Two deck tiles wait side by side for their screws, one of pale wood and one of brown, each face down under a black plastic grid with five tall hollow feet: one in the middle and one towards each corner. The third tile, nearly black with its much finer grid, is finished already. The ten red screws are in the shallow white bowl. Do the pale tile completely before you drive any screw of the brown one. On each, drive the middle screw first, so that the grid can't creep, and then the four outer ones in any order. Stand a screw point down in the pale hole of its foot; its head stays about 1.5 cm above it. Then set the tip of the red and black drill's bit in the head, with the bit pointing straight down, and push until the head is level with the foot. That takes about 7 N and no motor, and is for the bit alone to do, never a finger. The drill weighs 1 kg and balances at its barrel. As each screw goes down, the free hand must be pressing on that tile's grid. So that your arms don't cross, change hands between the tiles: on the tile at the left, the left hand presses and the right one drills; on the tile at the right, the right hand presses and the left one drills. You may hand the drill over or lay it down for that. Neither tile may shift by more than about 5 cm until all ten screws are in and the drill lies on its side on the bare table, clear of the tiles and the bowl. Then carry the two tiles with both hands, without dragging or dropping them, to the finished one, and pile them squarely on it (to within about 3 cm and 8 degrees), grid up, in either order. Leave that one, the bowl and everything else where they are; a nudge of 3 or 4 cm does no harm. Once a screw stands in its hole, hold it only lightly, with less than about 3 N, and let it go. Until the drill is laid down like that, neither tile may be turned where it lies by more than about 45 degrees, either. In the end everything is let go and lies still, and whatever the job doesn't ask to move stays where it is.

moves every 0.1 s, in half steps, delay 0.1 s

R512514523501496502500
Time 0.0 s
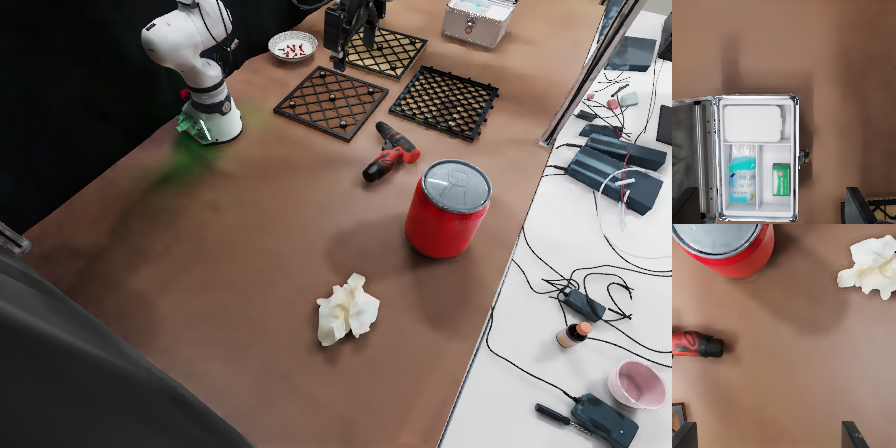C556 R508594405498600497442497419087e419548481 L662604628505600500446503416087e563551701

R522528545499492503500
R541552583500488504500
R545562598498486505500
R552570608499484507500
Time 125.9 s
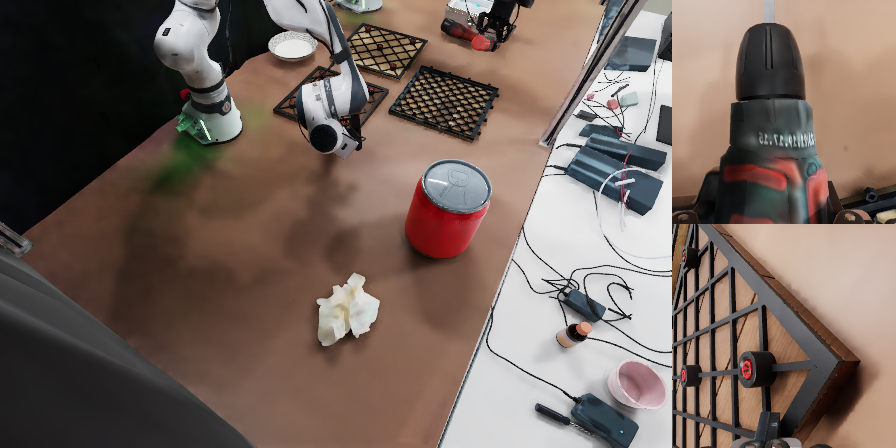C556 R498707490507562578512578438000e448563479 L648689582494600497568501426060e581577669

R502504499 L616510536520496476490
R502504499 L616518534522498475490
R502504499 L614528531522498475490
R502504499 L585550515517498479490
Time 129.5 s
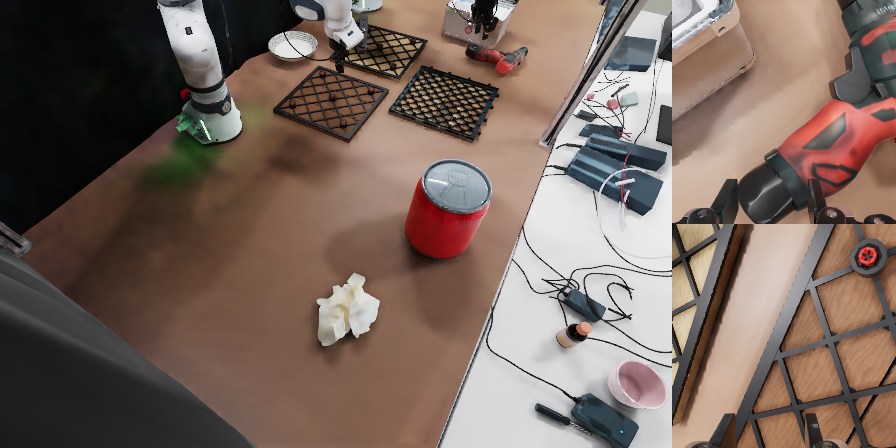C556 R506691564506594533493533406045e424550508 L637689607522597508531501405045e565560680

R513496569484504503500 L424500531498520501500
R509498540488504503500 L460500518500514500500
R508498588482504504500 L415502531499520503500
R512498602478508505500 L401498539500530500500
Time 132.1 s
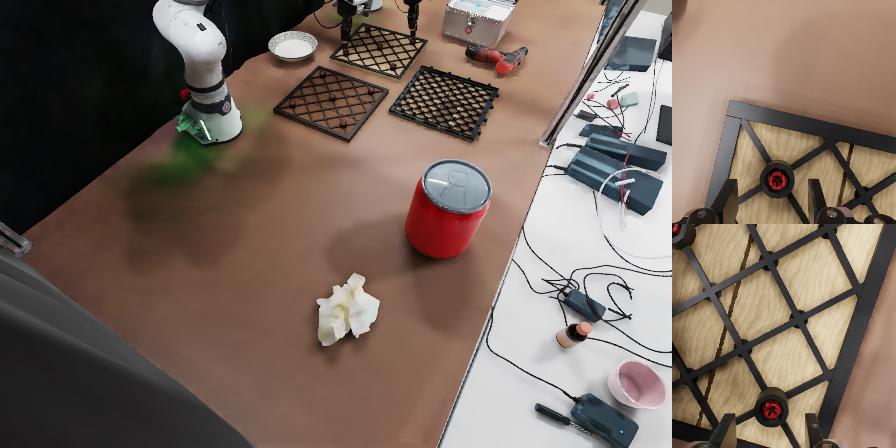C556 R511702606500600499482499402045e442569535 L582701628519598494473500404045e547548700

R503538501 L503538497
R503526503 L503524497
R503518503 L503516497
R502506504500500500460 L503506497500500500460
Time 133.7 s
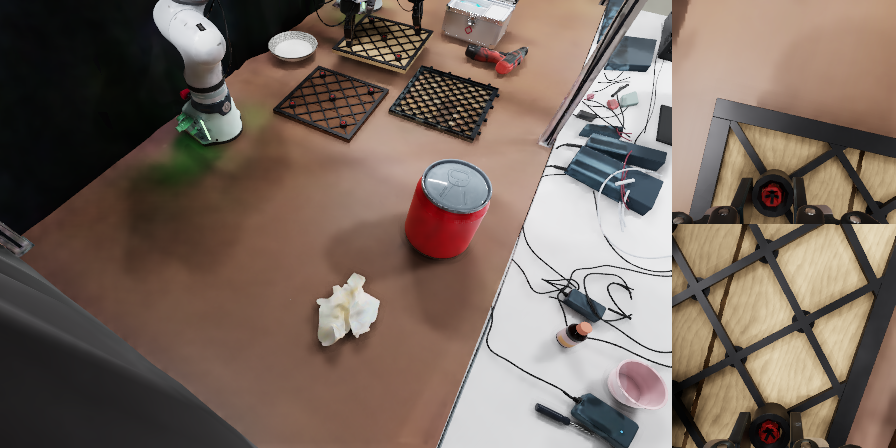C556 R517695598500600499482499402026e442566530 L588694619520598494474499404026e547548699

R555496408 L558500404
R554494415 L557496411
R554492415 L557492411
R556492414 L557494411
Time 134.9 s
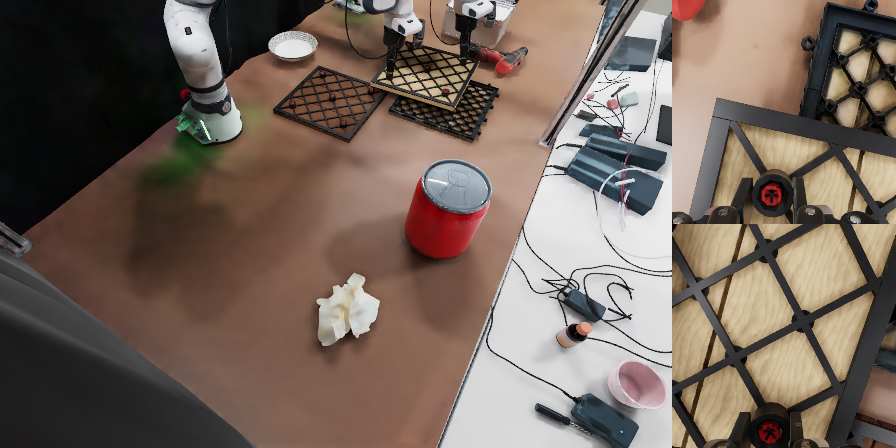C556 R552694542500600499482499402026e453567513 L623694563520598494473499404026e569574664

R557492416 L559494411
R550498425e529520467 L553498422
R545502434501502502490e528520470 L547500429
R531514456 L533512451
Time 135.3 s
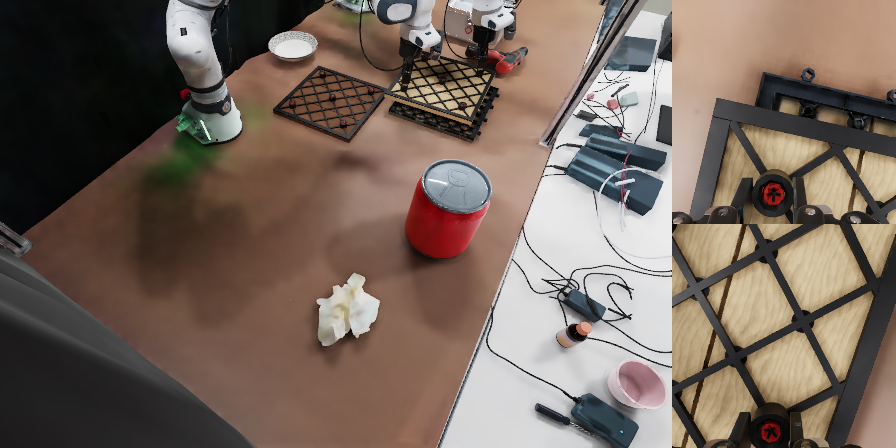C556 R562695526500600499482499402026e458571508 L634694547520598494473500404026e574589655

R520522471 L523522468
R508522492 L510520489
R505514498 L507510495
R501506502 L503502501
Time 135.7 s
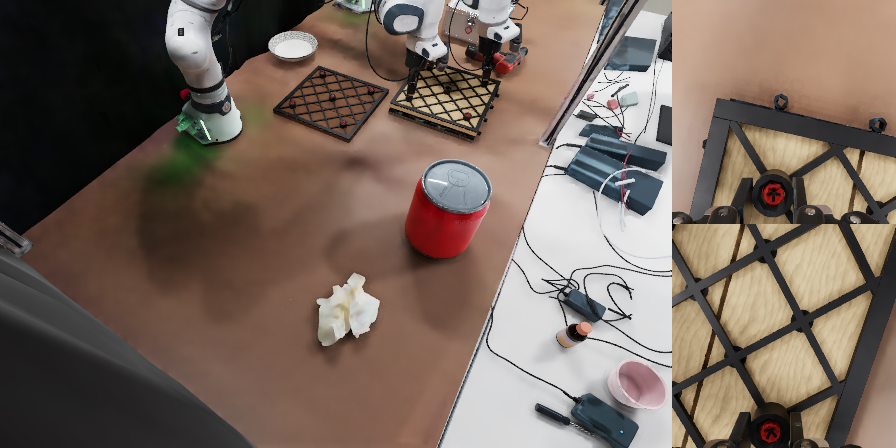C556 R565700522499600499481498402026e462574506 L636700543520598495473500404026e576599651

R501508502 L502504499
R501508502 L502504499
R501506502 L504502498
hold
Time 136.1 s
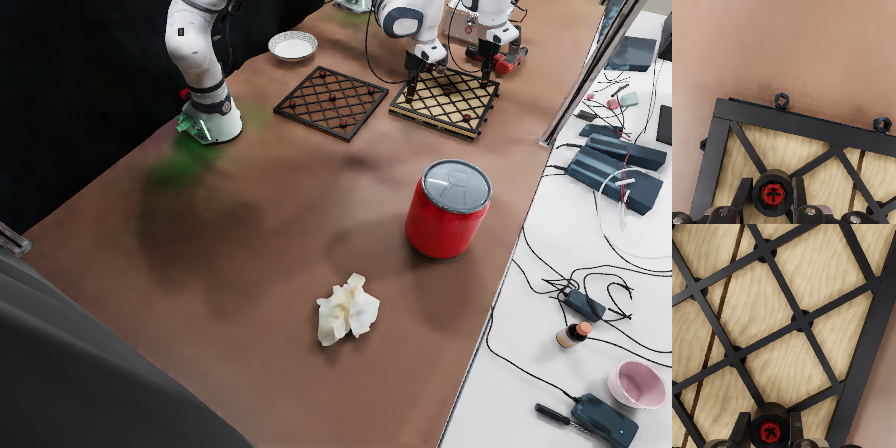C556 R565701522499600499481499402026e463575507 L636701543520598495473501404026e576600651

hold
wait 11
R500502500 L500500500
L500502500
R500502500500498500519 L500502500500500500519
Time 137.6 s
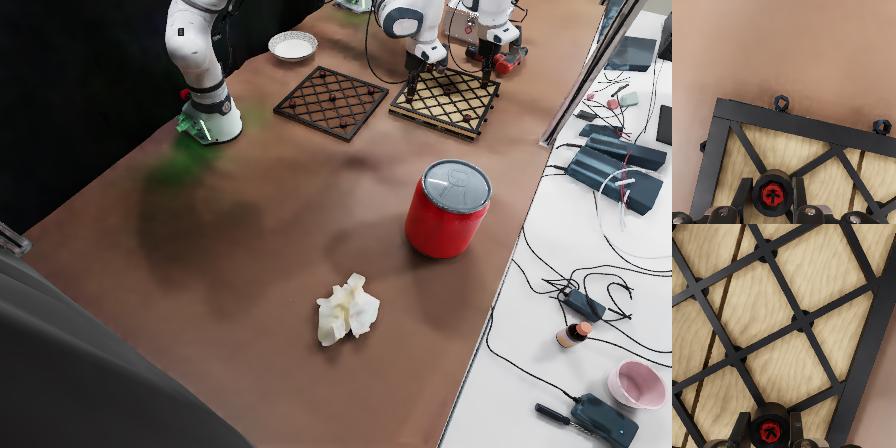C556 R565701522499600499481499402026e463575507 L637701543520598495473500404026e576600651

R500502500500498500519 L500502500500500500519
R500502500500500500519 L500502500500500500519
R503500497499502498512 L493504503501502502512
R502476495498504496500 L486478502501508502500
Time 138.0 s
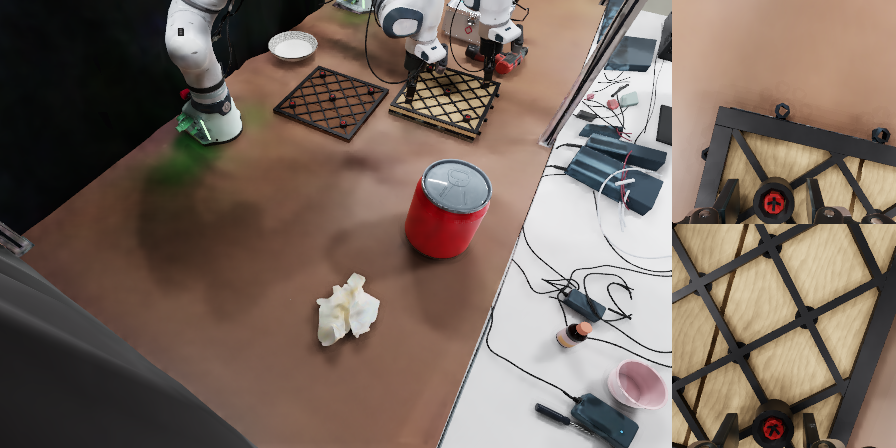C556 R565701522499600500481499402046e461574506 L637701543520598494473500404045e576598651

R498454496498504496500 L487448501501512502500
R461438482496514491500 L445432513502522504500
R429444468493522488500 L401444524505532507500
R400470457491526484500 L363478527505534507500
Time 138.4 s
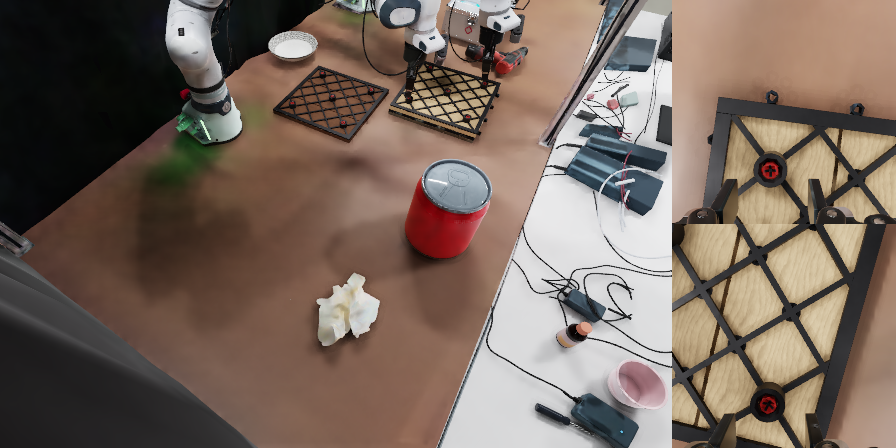C556 R559691519504600497472498404046e453566505 L627690544517598492458500409045e573590655

R396486458490528483500 L368496528504530505500
R395500455490528483500 L369508529502530504500
R391502452490528483500 L368506528502530504500
R394500453490528483500 L367500530503530503500
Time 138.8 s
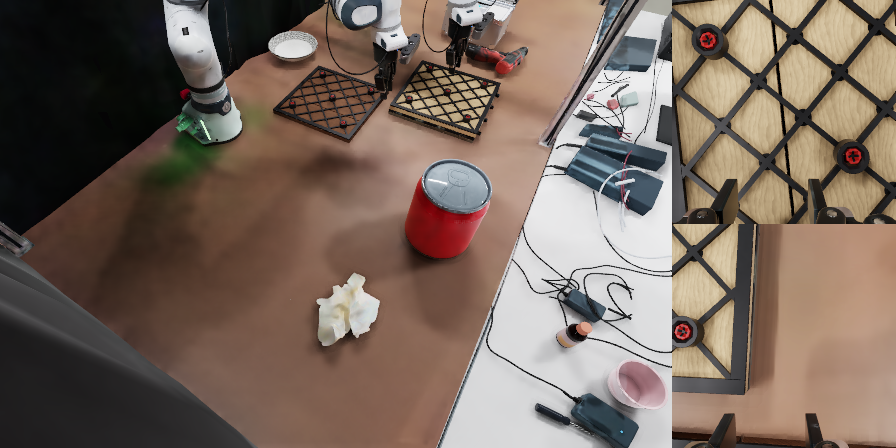C556 R537689510514598489452497412046e435554502 L599689548512599491439500421045e566576660

R398498453490526483500 L368500528503530503500
R403502458490526483500 L368504528503530503500
R407504458491526484500 L369504529503530503500
R420512463492522486500 L368502528503530503500
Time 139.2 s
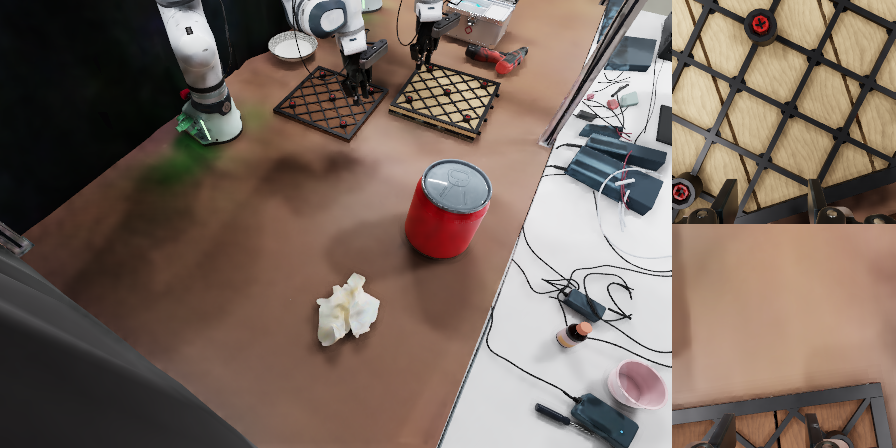C556 R516690501521595479436498423046e421548497 L572689553507599492423500437045e559569665

R429516468494520485500 L368500528503530503500
R461526480495514489500 L371502529503530503500
R483530490497508493500 L372502526504530500500
R504520500 L370502527504530500500
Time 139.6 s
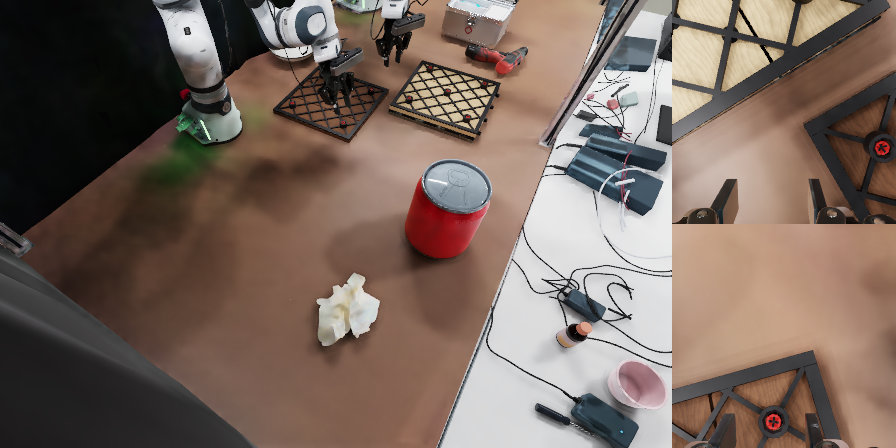C556 R506694496525593473428500431046e416547493 L544690558503600493411500455045e552565666

R505508502 L370502527504528500500
R503498501 L372500528505528502500
R502498499 L374502527506530499500
L370502527506530499500
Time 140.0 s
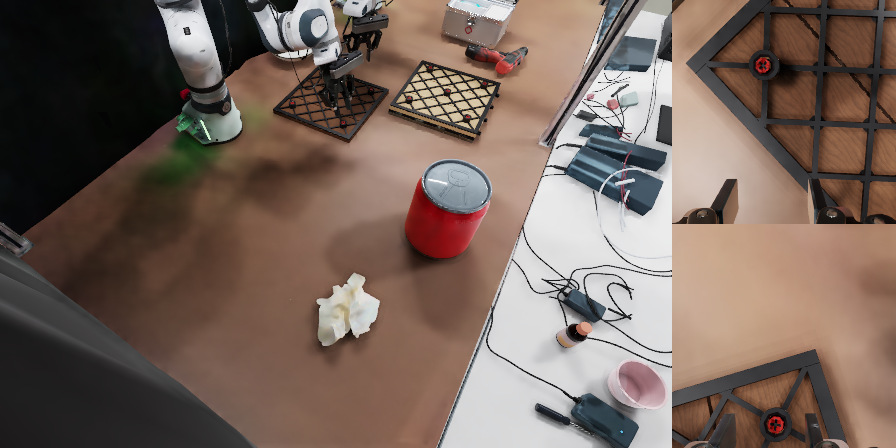C556 R506695497526593473428500431046e419547494 L517690563501600496403500475045e546565666

L369504525504530500500
L377512524505530502500
L387520521507532501500
L431532511504524500500
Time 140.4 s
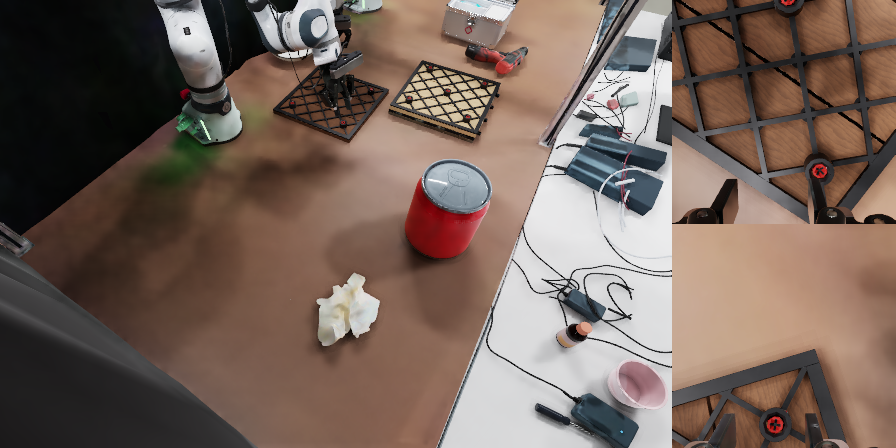C556 R506695497526593473428500431046e419547494 L490692568500600499400499498045e540567663

L470538502502514499500
L504524500502506499500
L503508501
L498496501
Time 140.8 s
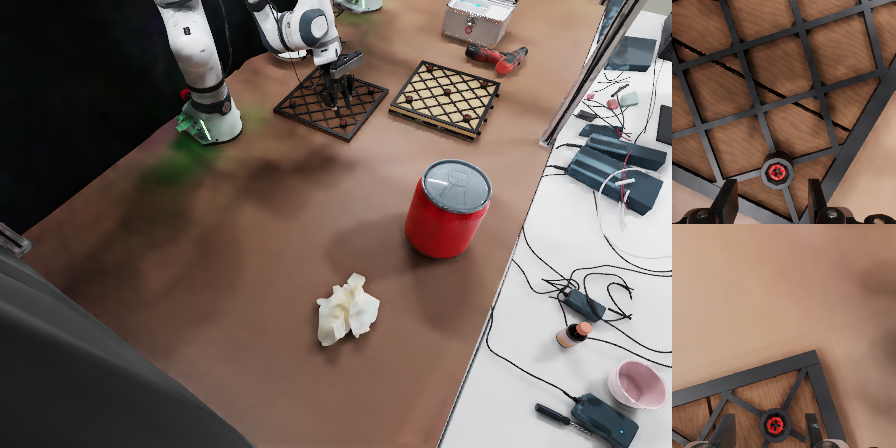C556 R506695497526593473428500431046e419547494 L487697568499600500400499504045e539571659

L499498503
L498502505
hold
hold
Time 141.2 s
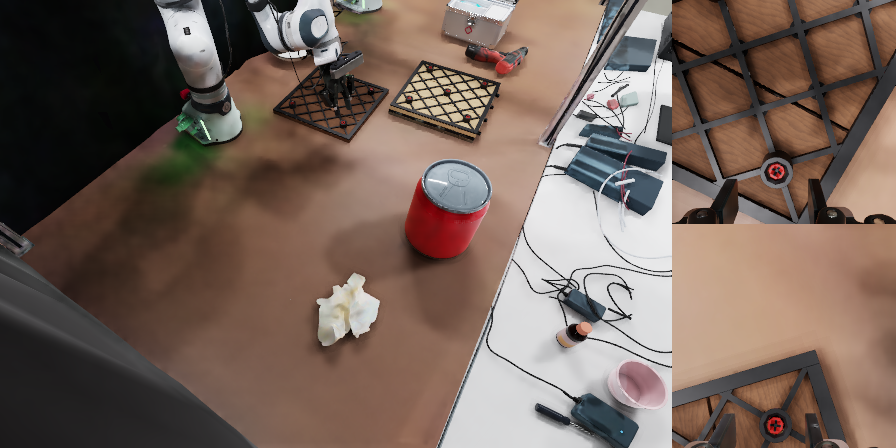C556 R506695497526593473428500431046e419547494 L487697569500600501400500504045e539571659

hold
hold
R500508500 L500508500
R500518500 L500516500
R500532500 L500532500
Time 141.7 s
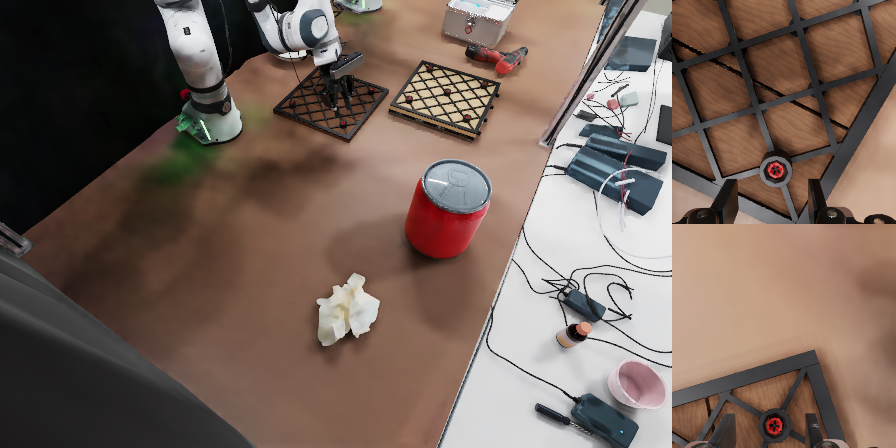C556 R506697496526593473428500431046e421548495 L487698569500600501400500505045e539572658

R500540500 L501542497
R502540499 L500544496
R503536501 L498538496
R504522500 L498524496
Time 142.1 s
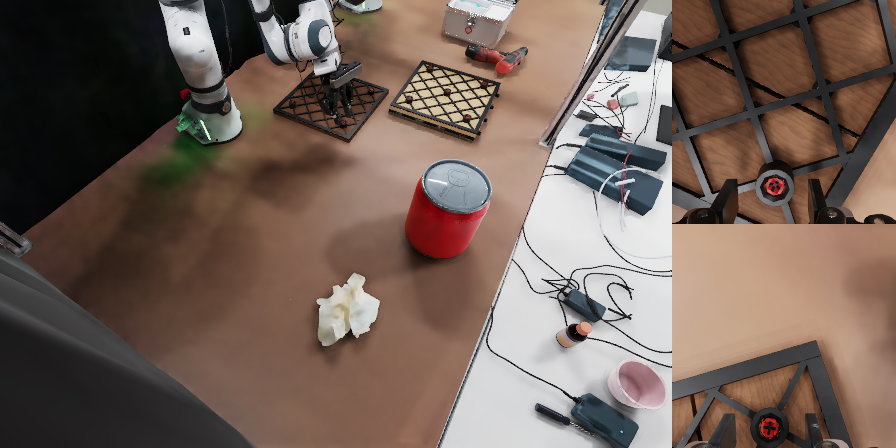C556 R506705496525593473428499431046e429550497 L487706569500600501400500505045e539575655

R503514501 L499514498
R502504499500500500460 L500506496497500499460
R500502500500500500460 L500502496497500499460
R500500500500500500460 L499502498498500501460
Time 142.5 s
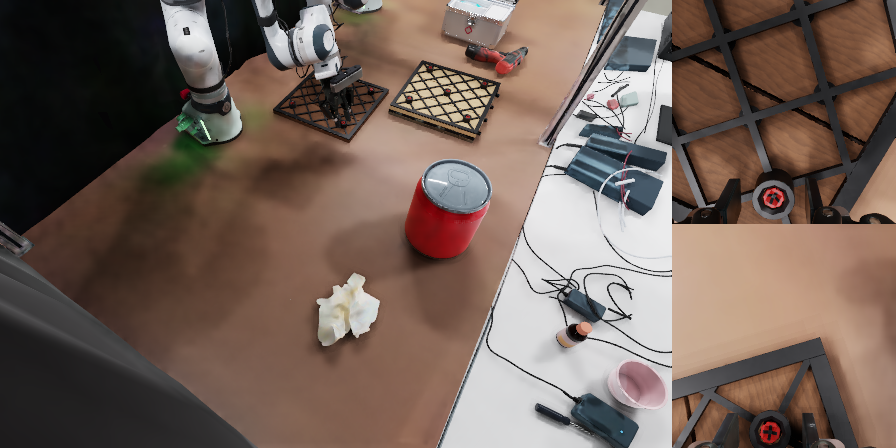C556 R506707496525593473428499431032e432551498 L487707569500600500400500505031e538576654

R500498500500500500467 L500502500500500500468
R500498500500500500473 L500502500500500500473
R498498501500500500473 L500502500500500500473
R498488501500500500473 L502490499500500500473
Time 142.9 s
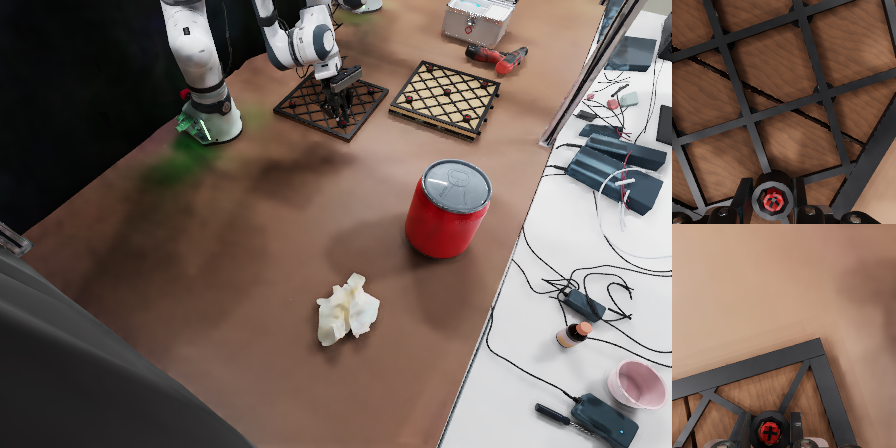C556 R506707496525593473428499431026e431551498 L487707569500600500400500505026e538575655

R498478501 L500480500
R501446502 L502448499
R502422504 L503422501
R523408503 L525408502
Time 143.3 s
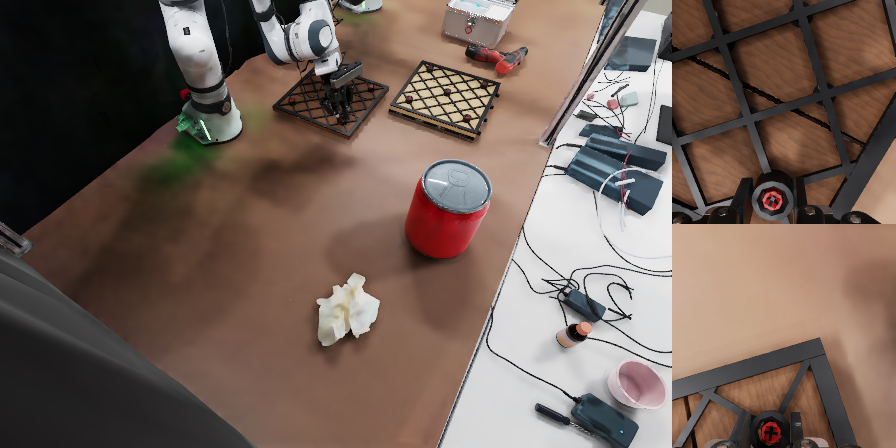C556 R507698496525593472428499431026e425549496 L487700568500600500400500505026e539572658

R543412503 L545412502
R580448504 L580446502
R600478504 L597476503
R609502504 L606498502501498502490
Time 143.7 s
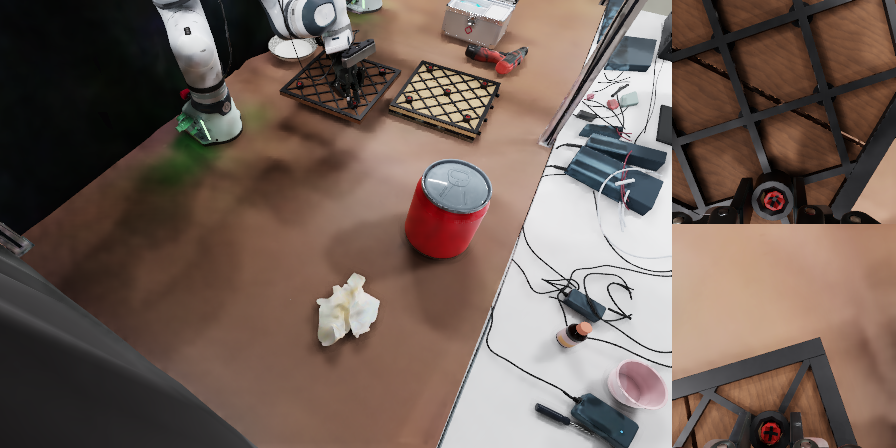C556 R520686496526593472427500431026e420548495 L501688568501600500400501505026e543565665

R609502504501496502490 L603498500
R608494503 L602490499
R608492503 L603488500
R607496501 L602492499498498501490
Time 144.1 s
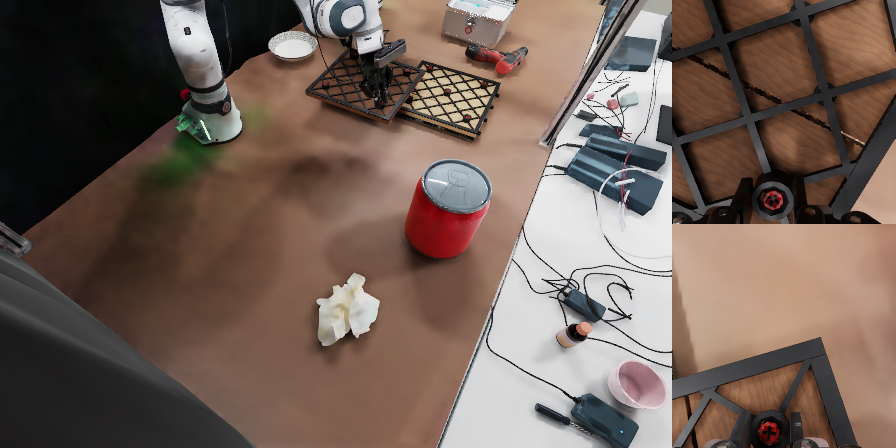C556 R542687496526593473428500430026e435553501 L522688569500600501400500504026e549562669

R607498501 L602494499
R607496501 L602492499
R607496501 L604492498
R607496501 L602490499
